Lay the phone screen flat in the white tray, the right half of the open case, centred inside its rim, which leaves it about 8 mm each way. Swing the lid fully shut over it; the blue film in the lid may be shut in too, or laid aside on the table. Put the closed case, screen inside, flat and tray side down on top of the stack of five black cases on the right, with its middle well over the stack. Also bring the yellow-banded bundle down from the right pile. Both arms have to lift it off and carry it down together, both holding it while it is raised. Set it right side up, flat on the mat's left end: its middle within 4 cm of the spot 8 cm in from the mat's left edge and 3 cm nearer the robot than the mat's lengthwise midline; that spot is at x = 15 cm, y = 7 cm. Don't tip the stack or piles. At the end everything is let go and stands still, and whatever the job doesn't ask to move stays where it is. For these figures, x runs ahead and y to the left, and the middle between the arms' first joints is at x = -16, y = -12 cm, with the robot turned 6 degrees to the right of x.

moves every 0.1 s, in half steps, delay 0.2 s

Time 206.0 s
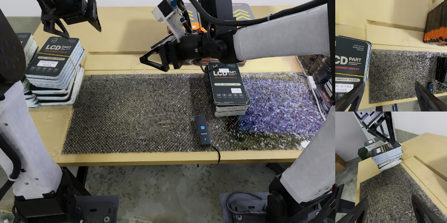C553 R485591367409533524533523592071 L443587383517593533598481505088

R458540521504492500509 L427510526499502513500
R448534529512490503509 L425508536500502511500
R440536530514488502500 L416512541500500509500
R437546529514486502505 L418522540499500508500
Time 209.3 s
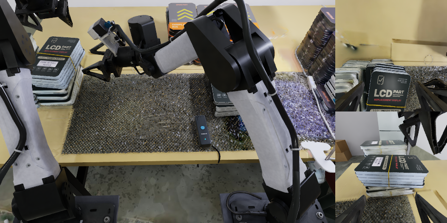C553 R443609377402518508508501600084 L419595399511594533599487504088

R506508507 L491506500
R504506506 L491506500
R505506504 L491506500
R505506504 L491506500
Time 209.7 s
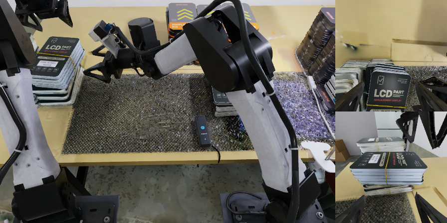C553 R443609378402519509509501600084 L419595399511594533599487504088

R505506504 L491504500
R505506504 L496502500
R505506504
R503506503
R502506501
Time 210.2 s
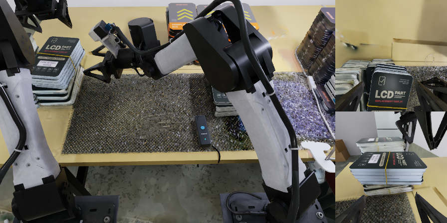C553 R443609378402519509510502600084 L418595399511594533599487504088

R502506501
R502506501
R502506501
R502506501
R502506501
R501504498
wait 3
R494500499 L499504497
R488500501 L500508496
R485500504 L500514489
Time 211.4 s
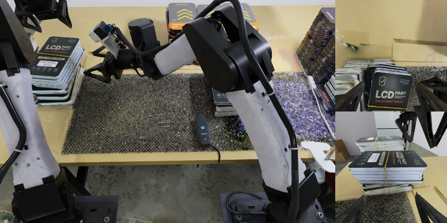C553 R443610378402519509510502599084 L418596400510594533599488504088

R480496506 L501506487
R477494503 L502496486
R476492500504500502500 L501482487505498502500
R482492496 L500474489506498501500
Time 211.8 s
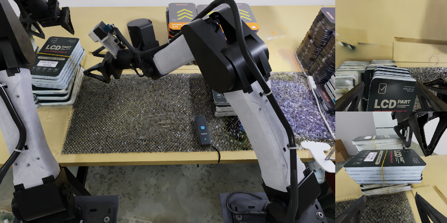C553 R442611380403520510511502599084 L418602399511595530599487505088

R486494496 L500470489506498501500
R490494498 L501470492
R490492498 L501472492
R490492498 L501472492
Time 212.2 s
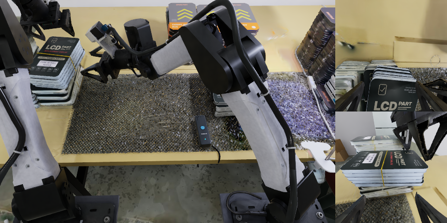C553 R441611380403520511511502599084 L418603399511594531599487505088

R491492496 L501472492
R491492496 L501472492
R491494496 L501472492
R491494496 L501470492
R491494496 L501470492
R491494496 L501470492
R491492496 L501470494
R493494497 L501470492
R496496498 L501470494
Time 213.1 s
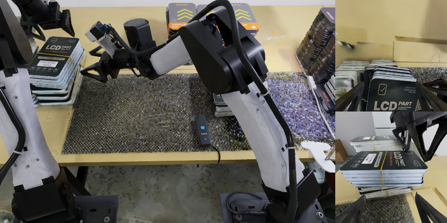C553 R440611380402519511511502599084 L418603399511594531599487505088

L501470494
L501470494
L501470494
L501470494
L501474494
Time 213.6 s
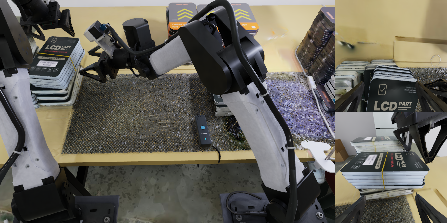C553 R440610380402519511511501599084 L418602399510594531599487505088

L502484495
L502496495
L504506495
L504508495
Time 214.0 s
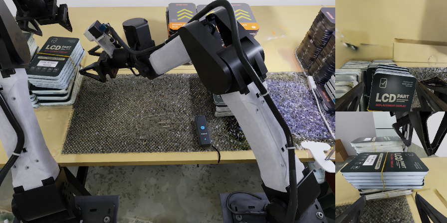C553 R440610380402519511511501599084 L417598399509593534599488505088

L503508497
L503506497
L503506497
L503506497
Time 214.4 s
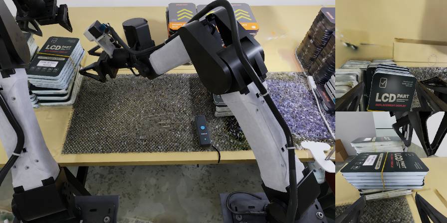C553 R439610380402519511511501599084 L418599398510594534599488505088

L503506497
L503504497
L503506497
L503504497
L503504497
L503504499
L503504497
L503504497
L503504497
L503504497
L503504497
L503504497
L503504497
L503504497
L503504499
L503504499
L503504499
L503504499
R488506501 L503510497
R477510503 L503518497
R480510500 L503522497
R491508500 L503520497
L505516498
R504498506 L507514499
